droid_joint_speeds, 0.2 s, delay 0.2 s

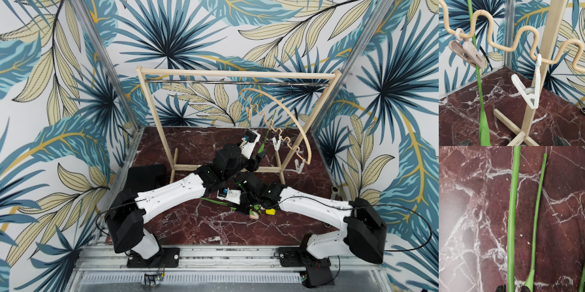R joints 52 81 50 -26 -14 -26, 184 -6 112, 13 56 -82, 99 -16 5, 11. L joints -55 90 71 10 -6 -5, 314 -102 330, 65 -75 -17, -74 -66 9, 57. Camera -106 59 879, 62 -2 -78, -1 -100 2

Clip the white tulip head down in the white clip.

[0.01, -0.23, -0.37, 0.62, 0.59, 0.74, 0.95, 0.00, 0.00, 0.00, 0.00, 0.00, 0.00, 0.38]
